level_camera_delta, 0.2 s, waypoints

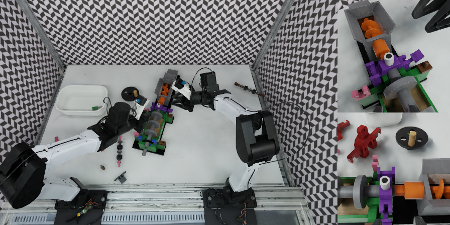R 34 734 514, -84 49 24, 27 -1 96, 26. L -88 734 440, 55 49 67, 77 0 -64, 22. Camera 880, 1 85 52, 100 -1 0

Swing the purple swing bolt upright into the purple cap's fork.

R528515480500496505499 L500500500500500500499
